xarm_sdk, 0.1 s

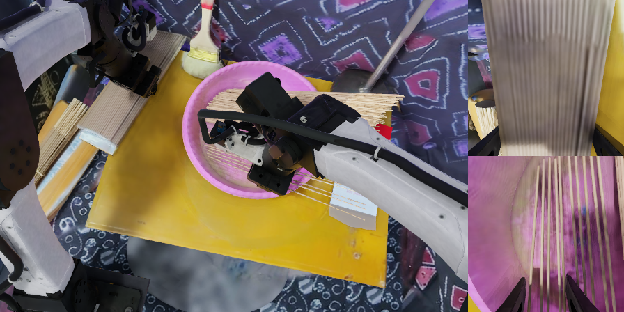R 274 42 38, 3 19 -98, 98 -22 -1, 39. L 417 335 14, 16 -5 -99, -26 -96 0, 88. Camera 85 60 675, 31 6 -95, 20 -98 0
right.set_servo_cartesian([274.2, 41.7, 37.7, -179.4, -10.9, 77.3])
right.set_gripper_position(360)
left.set_servo_cartesian([416.6, 334.9, 14.2, 179.8, -9.4, -15.3])
left.set_gripper_position(811)

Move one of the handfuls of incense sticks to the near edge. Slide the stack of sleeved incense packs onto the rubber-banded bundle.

right.set_servo_cartesian([274.5, 42.8, 39.6, -179.4, -11.0, 77.3])
right.set_gripper_position(283)
left.set_servo_cartesian([413.8, 335.3, 11.3, 179.6, -8.8, -14.7])
left.set_gripper_position(734)
